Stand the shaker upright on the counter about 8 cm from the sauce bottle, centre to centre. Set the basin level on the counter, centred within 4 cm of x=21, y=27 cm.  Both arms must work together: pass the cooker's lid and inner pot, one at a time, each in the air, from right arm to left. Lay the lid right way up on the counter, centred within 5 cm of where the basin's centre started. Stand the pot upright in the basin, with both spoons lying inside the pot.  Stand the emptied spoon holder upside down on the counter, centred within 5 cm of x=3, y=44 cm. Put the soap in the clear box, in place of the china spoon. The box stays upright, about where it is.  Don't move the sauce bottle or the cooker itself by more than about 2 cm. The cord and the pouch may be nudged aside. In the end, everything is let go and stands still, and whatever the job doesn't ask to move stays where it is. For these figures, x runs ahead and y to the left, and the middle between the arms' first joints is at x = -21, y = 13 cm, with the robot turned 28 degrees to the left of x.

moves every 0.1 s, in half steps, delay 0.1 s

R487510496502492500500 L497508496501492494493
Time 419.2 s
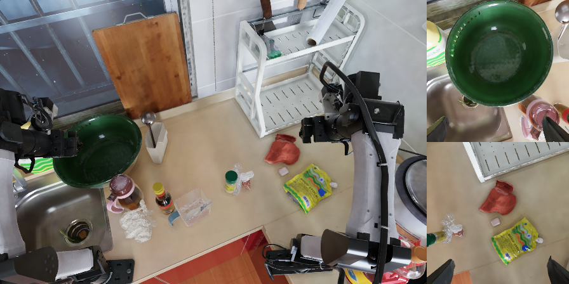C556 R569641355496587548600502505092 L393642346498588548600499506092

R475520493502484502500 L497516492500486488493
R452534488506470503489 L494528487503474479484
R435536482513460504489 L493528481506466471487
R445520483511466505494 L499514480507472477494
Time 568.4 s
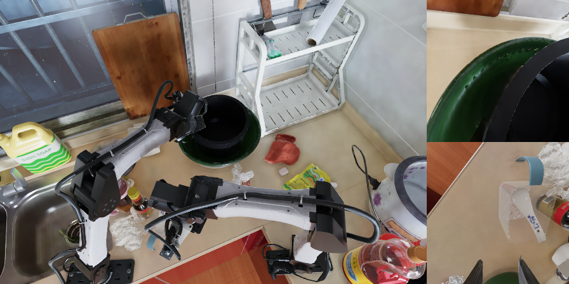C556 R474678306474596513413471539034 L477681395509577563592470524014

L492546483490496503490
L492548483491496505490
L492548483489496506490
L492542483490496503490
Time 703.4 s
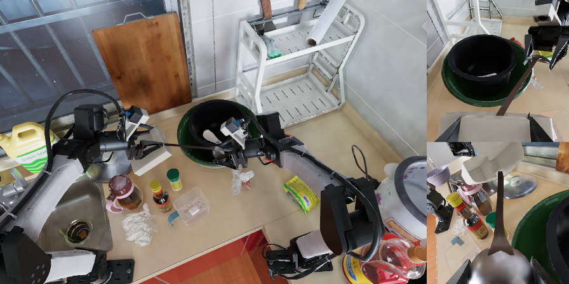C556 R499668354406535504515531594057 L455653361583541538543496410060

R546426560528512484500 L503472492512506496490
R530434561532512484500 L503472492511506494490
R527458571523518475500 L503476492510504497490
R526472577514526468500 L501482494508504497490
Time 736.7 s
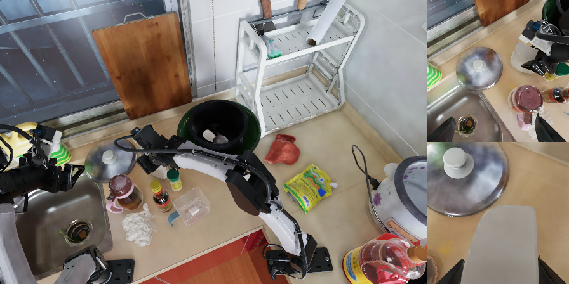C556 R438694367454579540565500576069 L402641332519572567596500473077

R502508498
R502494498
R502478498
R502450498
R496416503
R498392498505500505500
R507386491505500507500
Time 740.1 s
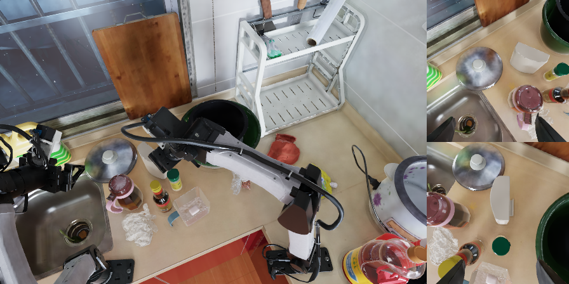C556 R460655348456581539566499575069 L402641332519572567596500473077

R500488500
R500490500
R500490500
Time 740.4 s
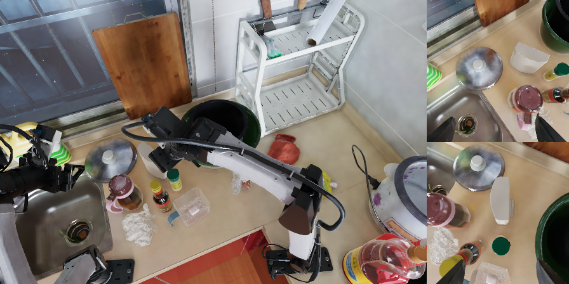C556 R461654348456581539566500575069 L402641332519572567596500473077

done
